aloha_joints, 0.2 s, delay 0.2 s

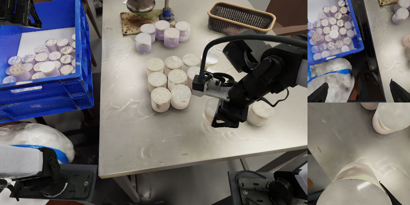R joints 32 72 50 -56 -12 -37, 182 -144 98, 7 29 -95, 95 -32 -3, 65. L joints 12 76 100 -84 6 12, 276 343 313, 51 1 -86, -1 -100 -2, 92. Camera -95 9 565, 55 5 -83, 5 -100 -3
[0.204, 1.335, 1.744, -1.463, 0.104, 0.203, 1.00, 0.551, 1.252, 0.874, -0.982, -0.209, -0.652, 0.71]

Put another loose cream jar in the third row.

[0.204, 1.335, 1.744, -1.463, 0.104, 0.203, 1.00, 0.552, 1.252, 0.913, -0.991, -0.202, -0.644, 0.64]
